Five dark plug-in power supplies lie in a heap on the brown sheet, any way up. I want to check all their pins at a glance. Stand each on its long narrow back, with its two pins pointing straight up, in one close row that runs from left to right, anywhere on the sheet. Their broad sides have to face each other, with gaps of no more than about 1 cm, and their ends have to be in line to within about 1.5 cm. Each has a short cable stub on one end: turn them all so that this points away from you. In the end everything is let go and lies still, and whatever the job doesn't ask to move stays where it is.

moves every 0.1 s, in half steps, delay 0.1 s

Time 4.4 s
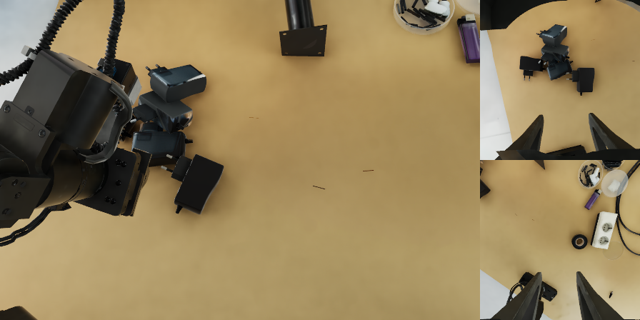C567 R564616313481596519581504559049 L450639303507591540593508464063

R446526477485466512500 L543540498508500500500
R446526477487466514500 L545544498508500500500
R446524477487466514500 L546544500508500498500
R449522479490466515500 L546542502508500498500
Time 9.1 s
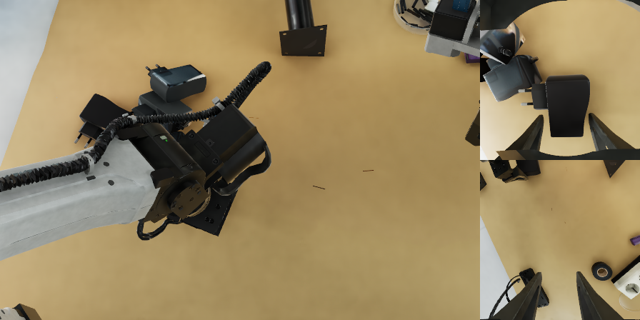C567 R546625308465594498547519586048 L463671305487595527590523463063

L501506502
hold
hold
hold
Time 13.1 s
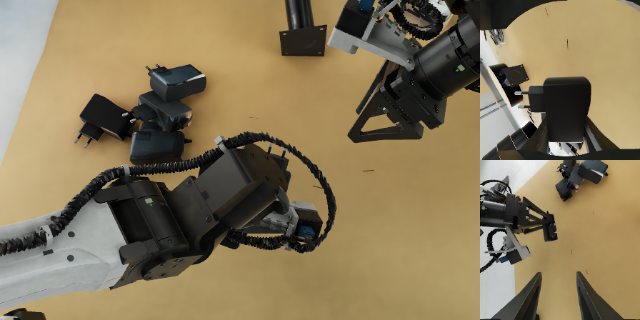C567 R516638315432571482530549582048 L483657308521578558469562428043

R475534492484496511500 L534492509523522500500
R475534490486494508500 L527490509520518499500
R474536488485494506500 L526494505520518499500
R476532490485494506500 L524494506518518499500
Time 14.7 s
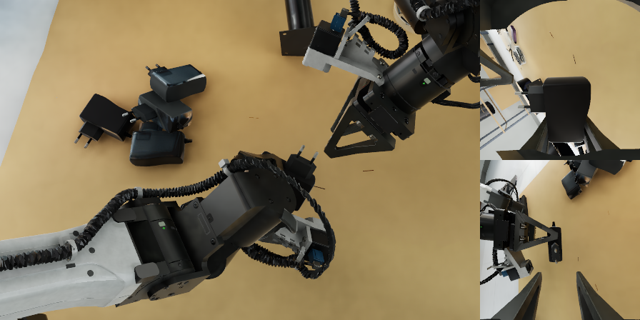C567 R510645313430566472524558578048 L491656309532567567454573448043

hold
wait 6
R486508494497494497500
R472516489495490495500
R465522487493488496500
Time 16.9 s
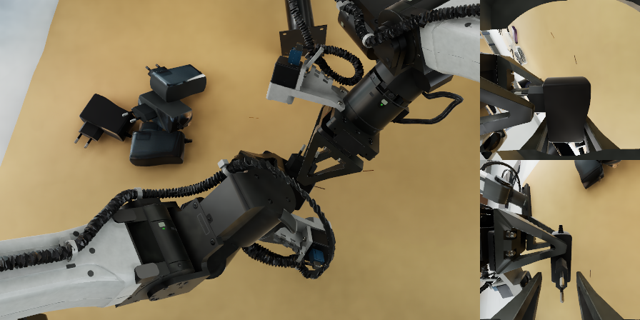C567 R501652307436566460517563576048 L491656309532567567454573449043

R493504506
R493504506
R495504504
R498502499
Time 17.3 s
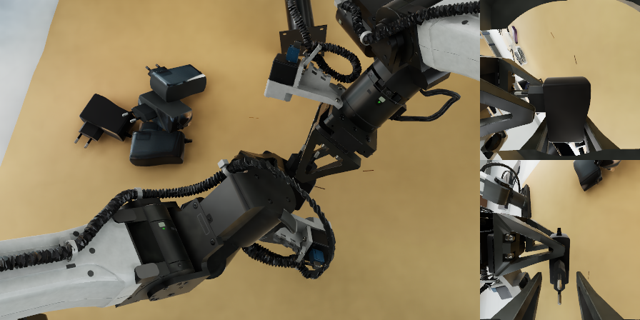C567 R501652308436566460517563576048 L491656309532567567454573449043

hold
hold
hold
hold
R502502499498502499460 L499500498500500500490
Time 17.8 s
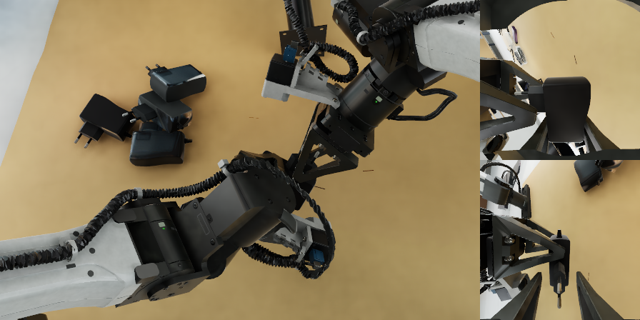C567 R500652308436566460516563576048 L491656309532567567454573449043

R502502499499502498460
R502502499499500498472
R500500500500500500486
R500500500500500500487
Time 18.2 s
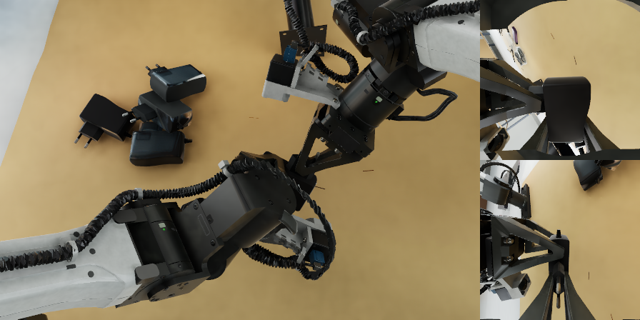C567 R500653308436566460517563576014 L491656309532567567454573449043

R500500500500500500487
L498500501500500500520
L498500501500500500520
L498500501500500500513
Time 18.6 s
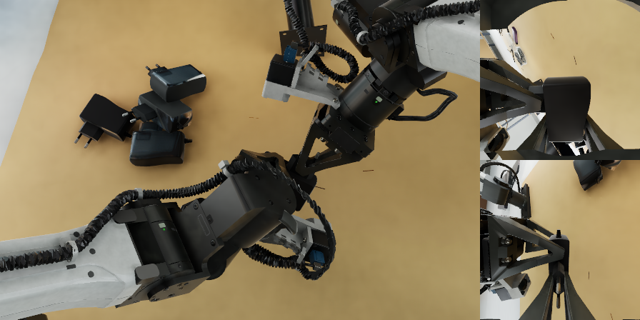C567 R500653308437566460517563576014 L491656309532567567454573449061

hold
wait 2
L495488489503502495500
L490478480504504491500
R501502504 L487460466506508484500
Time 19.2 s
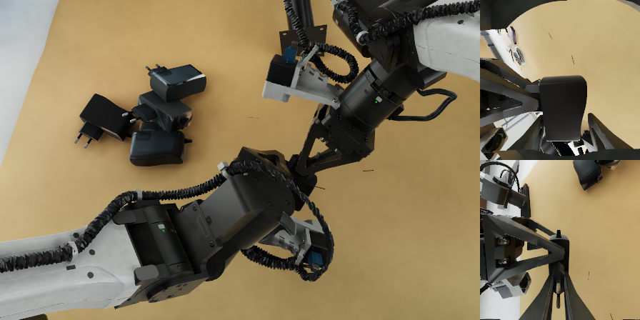C567 R500653308437566460517563576014 L490657308532568566453572449061

R504506505 L489442461510510476500
R509506510500506494490 L480448474504506484500
R516504512501512487490 L471462491496502495500
R522500513502520479490 L456478512487498506500
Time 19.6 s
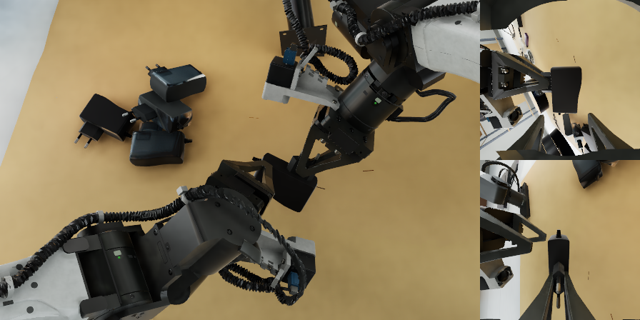C567 R501654308438567460520563575014 L487650303540562568459578453061

R530494510503528472490 L440490523480498512500
R533488507506534469490 L438488530477498513500
R535478507510536468490 L446480529478504512500
R534474509512538470490 L452478528478506512500
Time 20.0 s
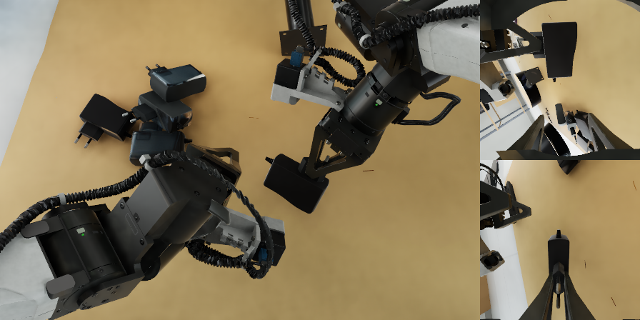C567 R506655308445576465539560569014 L475650309531571563459570442061

R530476510515538471490 L452482528477508513500
R531484508513538472490 L451486526477510513500
R534484509515540471490 L452488528477510513500
R534484511517540472490 L453494525475512513500
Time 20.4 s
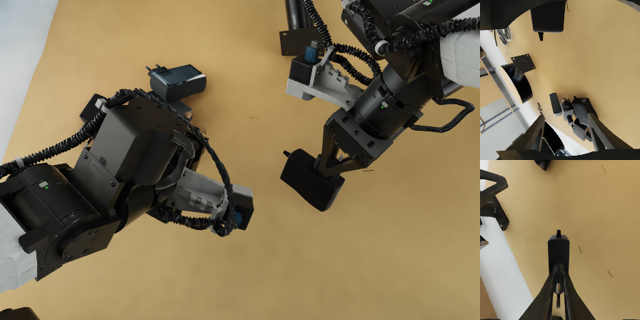C567 R510653307453585475559551562014 L465649316525578557458562434061

R535484513517542472490 L454500527473512516500
R535484513520544474490 L454500527473512514500
R535486513520544476490 L454500527473510514500
R537486513522544475490 L452500528473510514500
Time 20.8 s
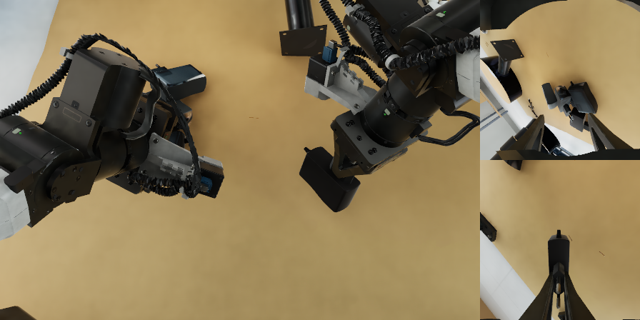C567 R515652306463592485577539551014 L455649323518586548456551426061

R536486517525546477490 L452500528473510514500
R535488521527546478490 L449502526473510514500
R537490521528546480490 L449504526472508512500
R537492523530548479490 L449506526472508512500
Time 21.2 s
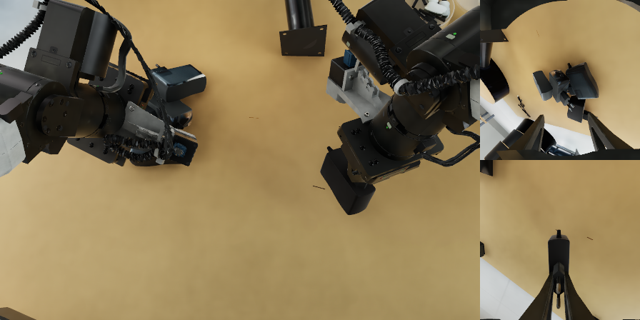C567 R519652305474596496589526537014 L446650330511592539455539420061

R537492523530548481490 L449508526472508512500
R534496526533548483490 L449510526472508512500
R533498528533546485490 L450514522472506512500
R524494529530536490490 L465510510477508508500
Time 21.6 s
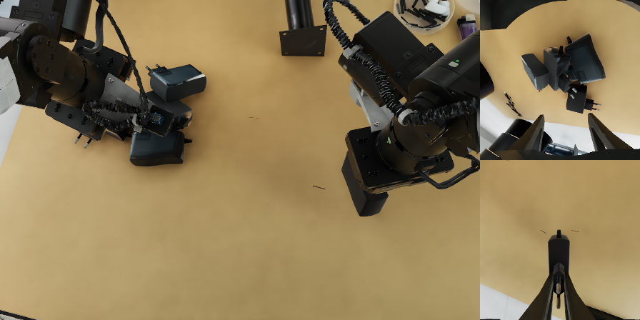C567 R523654304484599504596515522014 L438652336505595531455530416061

R521492530531532492490 L476512503479508508500
R517490531531530493490 L481514499479506508500
R520496528526524495490 L485518500481506505500
R524500527519520495490 L486518495483504505500
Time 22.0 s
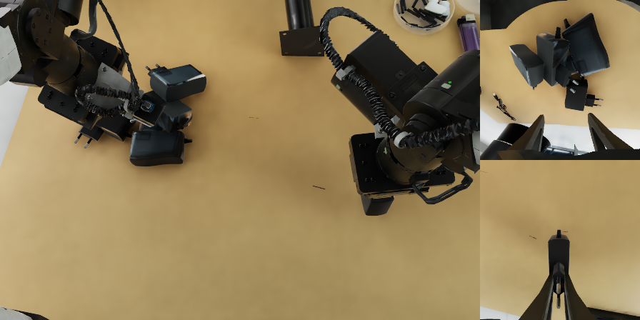C567 R526656304492599512599507509014 L434655340502597524454522414061

R524502527517516495490 L489514491485504504500
R524502527515512496490 L492510492487506504500
R523506525513510496490 L492510494487506504500
R523508525513510494490 L492510494487504504500
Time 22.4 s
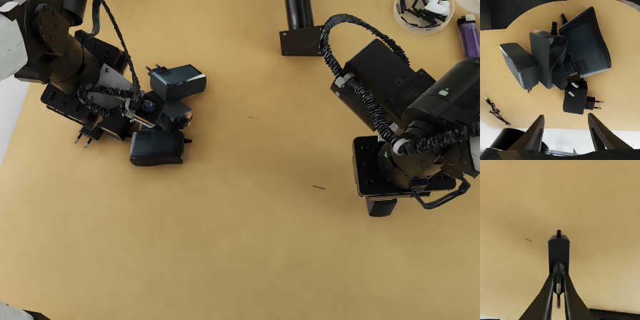C567 R527657304494599512600505506014 L434657339501598521453519414061

R526510526511510495490 L492510494487504504500
R526510526511510493490 L492508492487504504500
R523510525511510495490 L492504492488504503500
R521508523511508495490 L491502490488504503500
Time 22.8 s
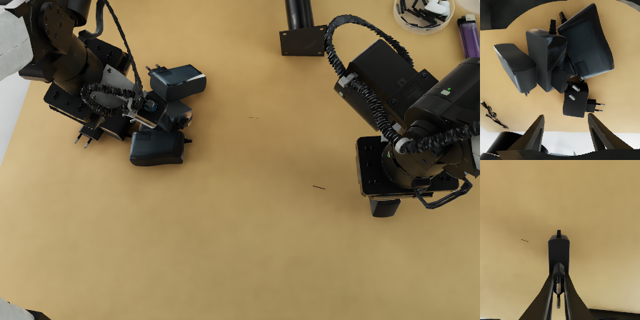C567 R528658304495599512600504505014 L434659340501598519453517413061

R519506524511508495490 L491500490490504503500
R519504524511508495490 L491500490490504503500
R517504524511508495490 L491500490490504503500
R517504524513508494490 L491500490490504503500
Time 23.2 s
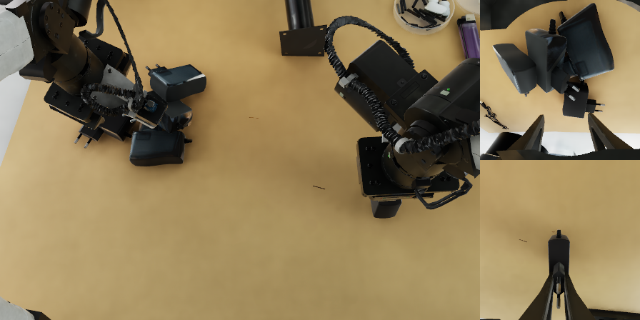C567 R529658304496599512600504504014 L434659340501598518453516413061

R514504521512506497490 L493500491490504503500
R510502514508504498490 L496500493492504502500
R505498509 L498500492
R500496506 L498500494
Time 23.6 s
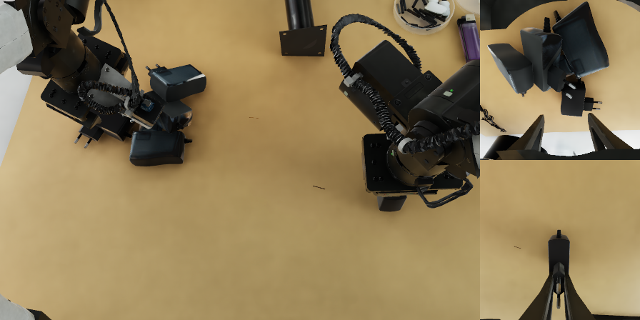C567 R531659307498599516600502501014 L433659339500599515451513414061

R499496502
hold
hold
hold
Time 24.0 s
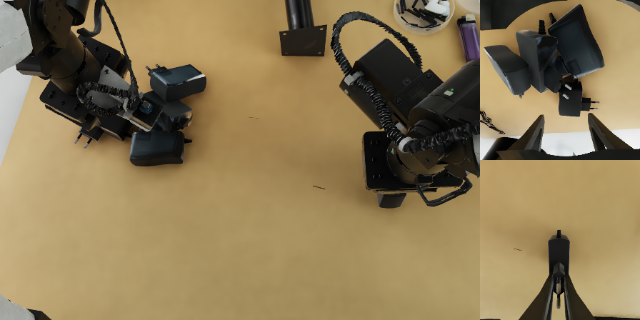C567 R531659307498599517600502501014 L433659338500599514451512414061

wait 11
R508500498500502500490 L498522494494498502495
R516502498 L499538488488496501495
R518504497498504499490 L498542486486496502500
R513508496 L499544488486498502500
R507510496 L499540490488498501500
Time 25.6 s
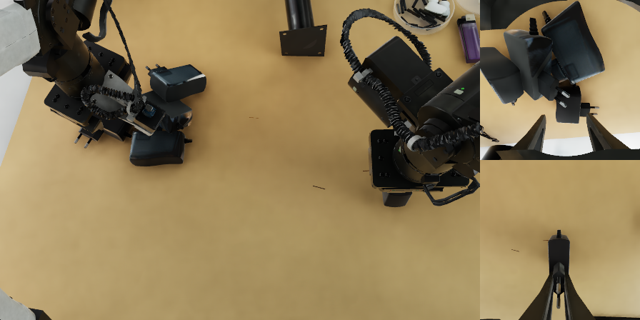C567 R533659307498598517600502499014 L433663338499600509451507413057

R507510496 L499540490488496501500
R507510496 L500534492490496503500
R505510496497498497490 L501528496492498502500
R501510496 L499524498494498502500
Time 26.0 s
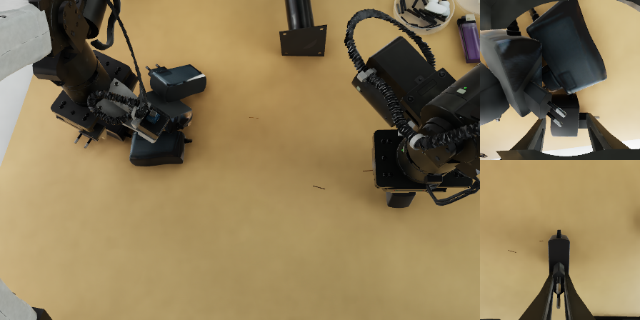C567 R534660307499599516600501498014 L432668336498600502451501413057

R501512496495498497490 L500524500494498502500
R501514496495498497490 L501524502494498502500
R501514496495498495490 L501520504
R501514496495498495490 L501514504
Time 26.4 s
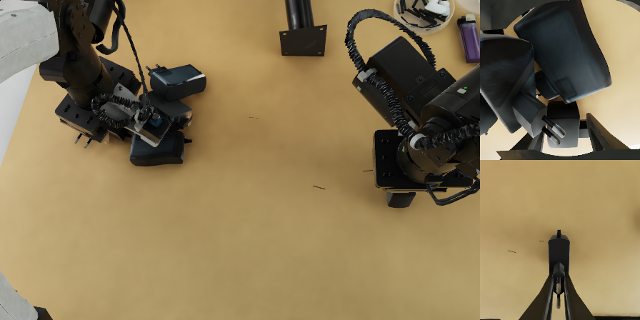C567 R534660307499599516600501498014 L432671336497600499451498413057

R501514496495498497490 L501508502
R499514498495498497490 L501506504
R499514498495498497490 L501506504
R499514498495498497490 L501506504
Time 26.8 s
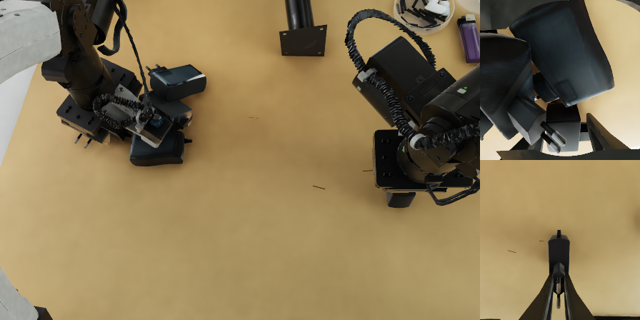C567 R534660307499599516600501498014 L432672335497600498451497413057

R499512498 L501506504
R498506499 L501504502
hold
hold
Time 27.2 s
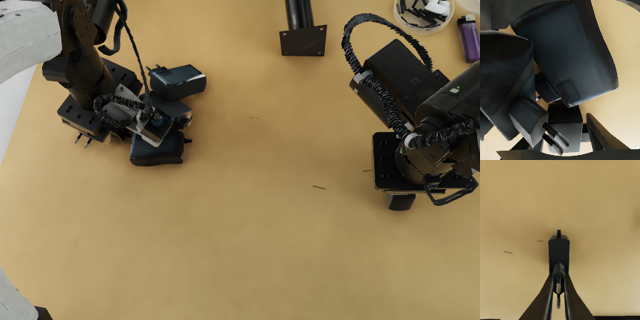C567 R534661307500599514600500498014 L432672336497600499451498413057

hold
hold
hold
R498500501500500500516 L501502498498500501495
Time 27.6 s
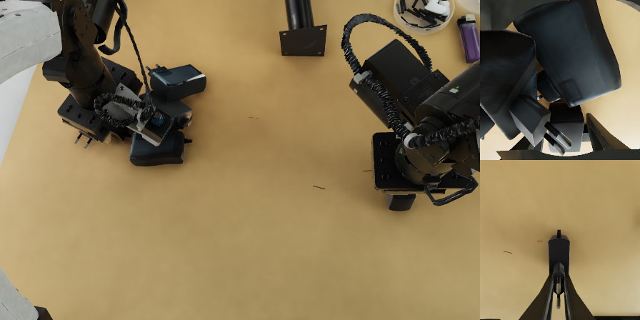C567 R534662307501599514600500498014 L432672336497600499452498412057

R498500501500500500516 L501502498498500501495
R498498501500500500513 L501502498498500501492
L501500498498500501492
L499500498498500501492
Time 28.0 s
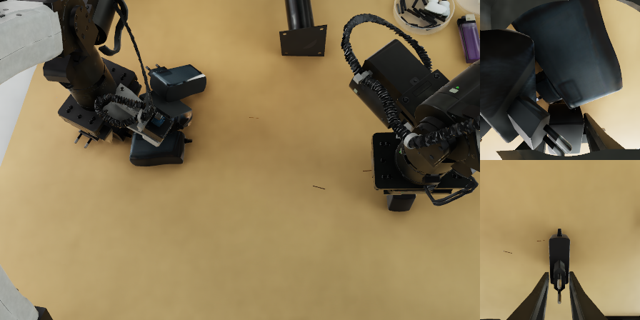C567 R534662307501599514600500498029 L432673336497600499452498412048

L499500498498500501492
L499498498498500501492
L501498498498500501495
L499498498498500501495
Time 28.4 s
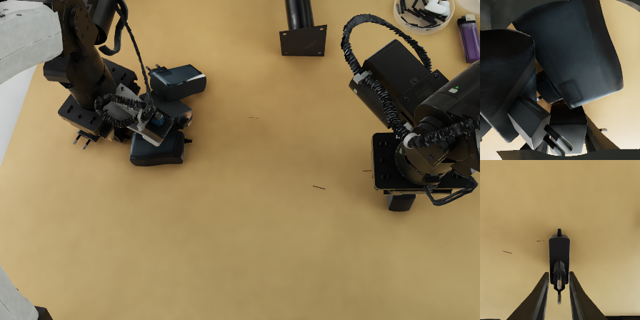C567 R534662307501599514600500498029 L432673336497600499452498412043

R499478502508500506500 L499480498504500499506
R499458502515500510500 L499462498510500497500
R499432502524500518500 L500438500520500497500
R499410502531500523500 L500412500528500494500
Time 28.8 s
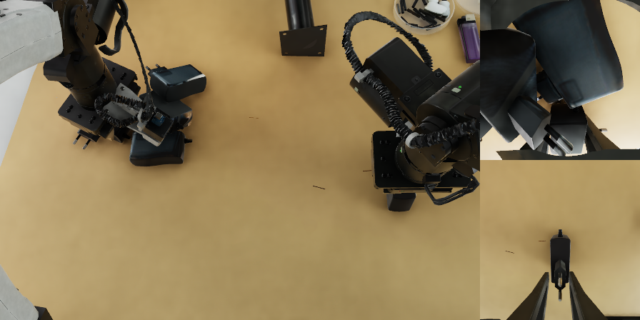C567 R534658308497598518600503498029 L432672337497600500452499412043

R497420497529504521500 L501406498529494492500
R495444491521510515500 L503418495524490489500
R484466486518518514519 L509432487518482483500
R470474483521524515519 L514436484516476477500
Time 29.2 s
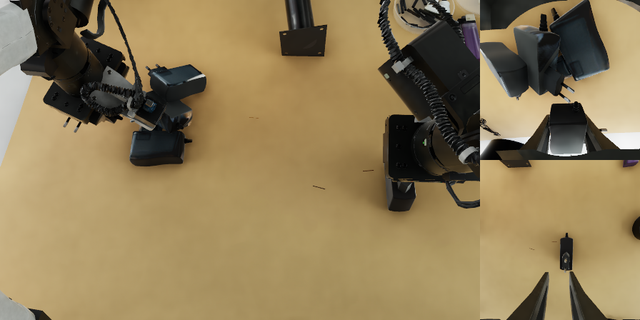C567 R531647308488594530599514497037 L433659339500599514456513411043

R461474486528530519511 L526430480519472472500
R459476495531536523500 L535424484520470468500
R458480499534538526500 L546428485521470465500
R457480503535540528500 L555434487519472464500
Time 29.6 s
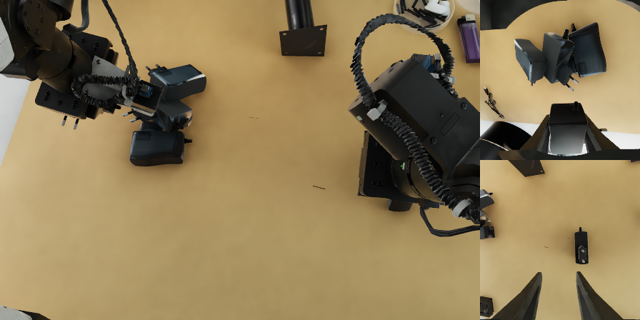C567 R523645304483590541597523490048 L435650338507597523471524407043

R456482506535540530500 L565440486519472462500
R453478511536540534500 L572442491522474459500
R453480511537540536500 L576448489519474455500
R453486511537538536500 L579448499520474453500
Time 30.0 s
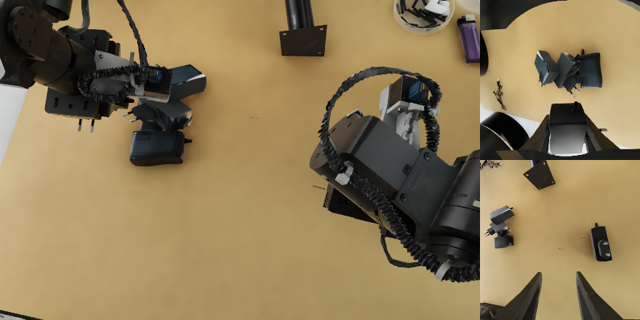C567 R513644302478581554592536483048 L442645334515595528488530405043

R453492511535538536500 L585450506512476453500
R454496513533536537500 L587452507502480454500
R454496513533536539500 L588456505491480461500
R454494513534534540500 L589456509485480467500
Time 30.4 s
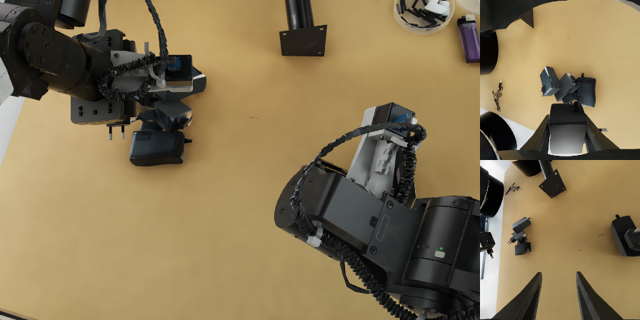C567 R504644301474570567583552478048 L452642333526592529504529404043

R451494511534532540500 L590468504478480473500
R453492511533532543500 L585482491469480477500
R453492511533530545500 L581494484466478482500
R455492510533528545500 L578498483465476485500
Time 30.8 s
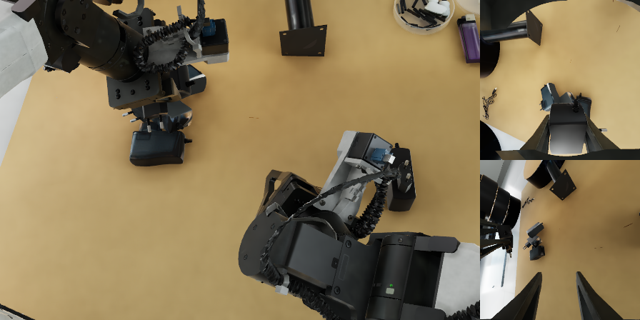C567 R495646301471558576573565478048 L463641334529593521513517402043

R456496512531526545500 L574506482463476487500
R456496512532526547500 L572510482463476487500
R459498516532524549500 L566518484464476489500
R462500514532522549500 L561524481462476492500
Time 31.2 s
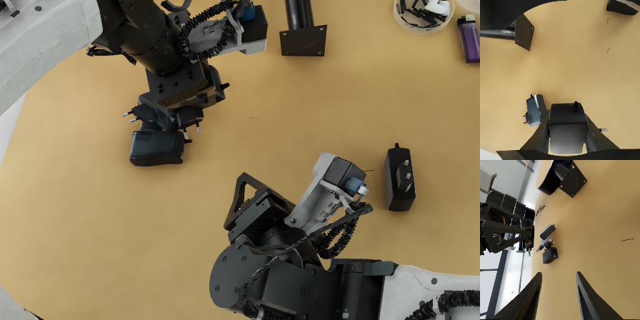C567 R484650302469541585557580482048 L474645333528596505526497404043

R481490514523518539500 L545512483475482490500
R493484512520514534500 L538512486475484492500
R501480512518512528500 L531512485477486492500
R507492511517512522500 L533516491477486492500
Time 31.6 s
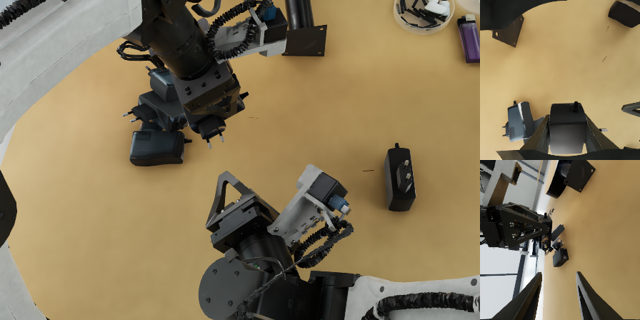C567 R479650304467529590541590487048 L478651332526596495536485408043

R512500507512510513500 L528510488483492490500
R514498513508510508500 L523500487487494491500
R513496517507512504500 L522492490491496490500
R514500521507512502500 L523490492493498489500
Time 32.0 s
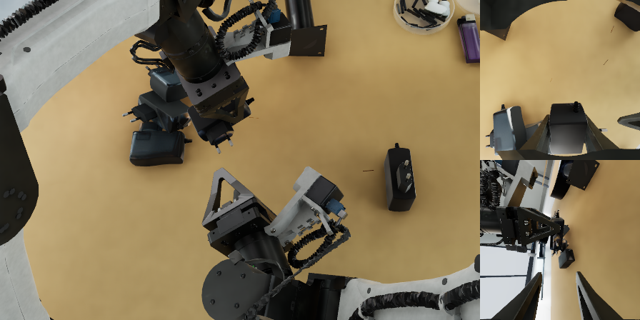C567 R478651305466524591536592489048 L479654331525596490541480411043

R512500522506512500500 L523494492491498490500
R509494526505512503500 L520496490491498490500
R508490531505514505500 L520496490491498490500
R509492526505514503500 L520494490493498489500
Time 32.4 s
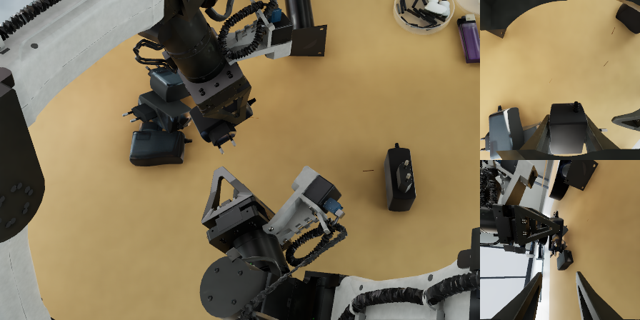C567 R478652307468524592536592488048 L479656331525596487542477412043

R512494520505512503500 L519490493493500489500
R514494515504510501500 L519488493495500489500
R516494512504510501500 L519486493497500490500
R516494512504510501500 L517486493497500490500
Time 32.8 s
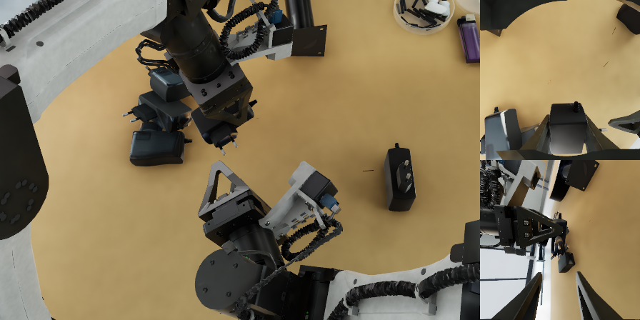C567 R477652308469524592536592488048 L480656331525596486543476413043

R516494512504510501500 L517486493497502490500
R513494511504508501500 L515488494497502490500
R508496508504506501500 L511490495498502492500
R505498503 L507492496
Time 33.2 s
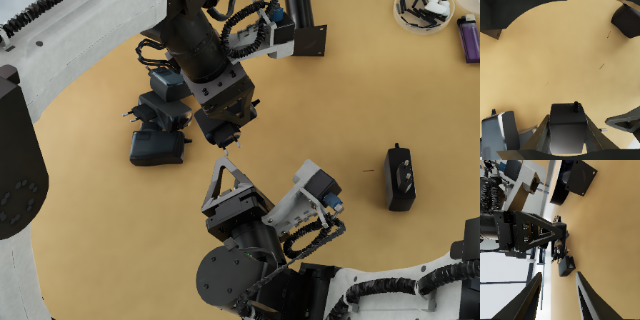C567 R479651310472522594535593488048 L481655330529595485542473414043

L503494497
L502494499
L500496500
L501496502
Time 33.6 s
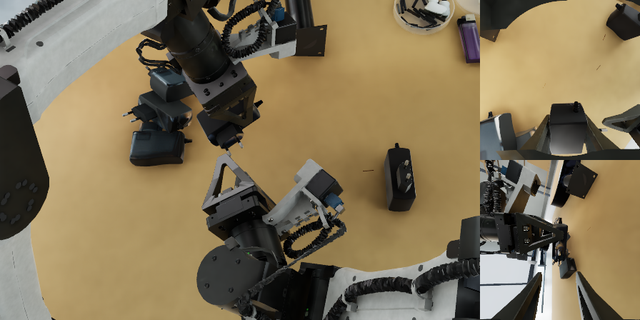C567 R479651310473521594535593489048 L482655330530594484542472414043

hold
hold
hold
hold
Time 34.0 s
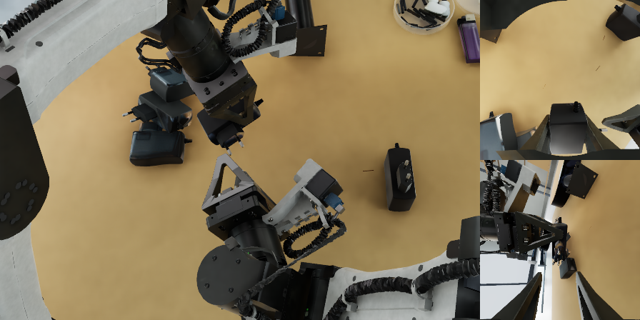C567 R479651310473521594535593489048 L482655330530594484542472414043

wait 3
R497504519498504501500
R495506535499508502500
R491506544499510502500
R487502543499508504500
R484498533500506506500
R487498527499504504500
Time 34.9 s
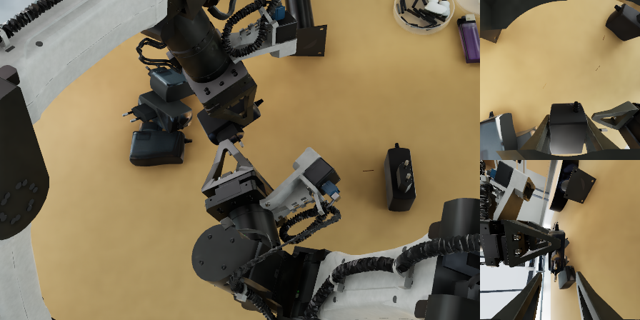C567 R479653317479521595534593487048 L482655330530594484542472414043

R485498523499504504500
R487498522
R487498522499504504500
R489500522
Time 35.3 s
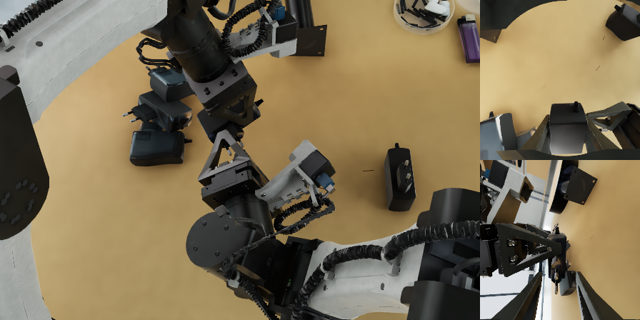C567 R479653320481521596533593486048 L482655330530594484542472414043

R487500522
R488500516
R489498511
R487496506
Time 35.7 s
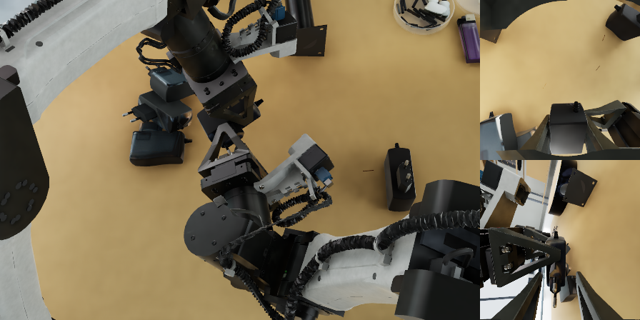C567 R479654322483521596533593486048 L482655330530594484542472413043

R487496504
R487496504
R487496504
R488498503
R492502502
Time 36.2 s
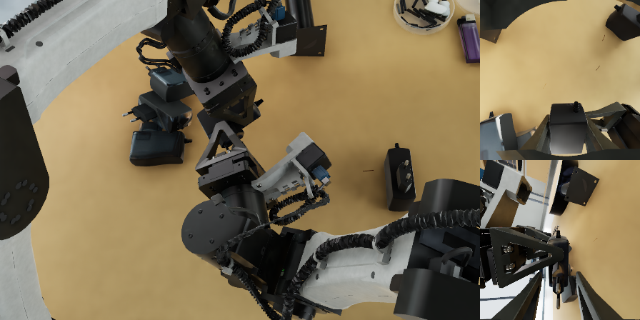C567 R477652322482520596531594486048 L482655330530594484542472413043

R498506501
R500506500
hold
hold
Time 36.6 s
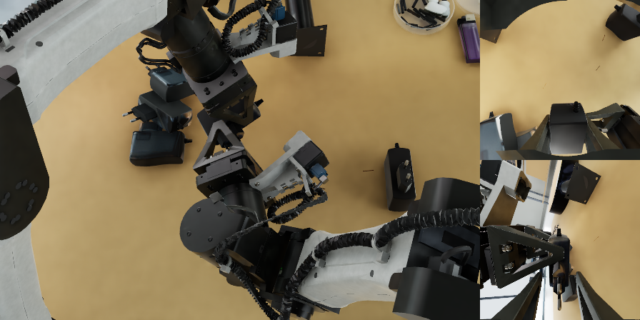C567 R477653322481521596532594486048 L482655330530594484542472413043

hold
hold
hold
R500500500501502502460 L498500501502500501490
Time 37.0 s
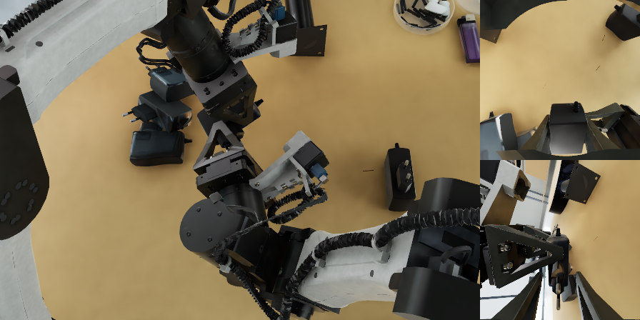C567 R477653322481521596532594486048 L482655330530594484542472413043

R500500500501502502460
R500500500502502499472
R502500499502502499486
R502500499502502499487
